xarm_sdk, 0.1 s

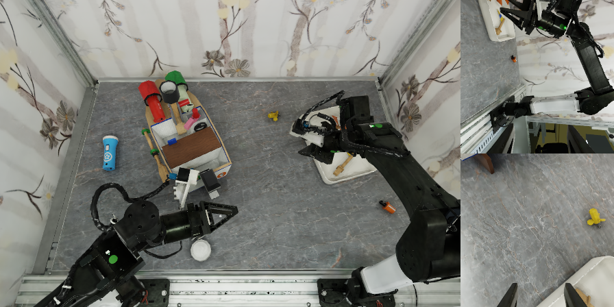R 387 -184 139, 33 50 -80, 93 -32 19, 43. L 152 39 268, 28 -94 -18, -10 -21 97, 54. Camera 2 36 858, 45 0 -89, 0 -100 0
right.set_servo_cartesian([387.3, -184.3, 138.6, 166.9, -35.0, 78.8])
right.set_gripper_position(361)
left.set_servo_cartesian([152.4, 39.5, 268.0, 100.2, -9.1, 14.9])
left.set_gripper_position(453)

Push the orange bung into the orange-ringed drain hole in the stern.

right.set_servo_cartesian([364.3, -215.8, 130.7, 170.5, -30.7, 74.0])
right.set_gripper_position(368)
left.set_gripper_position(455)
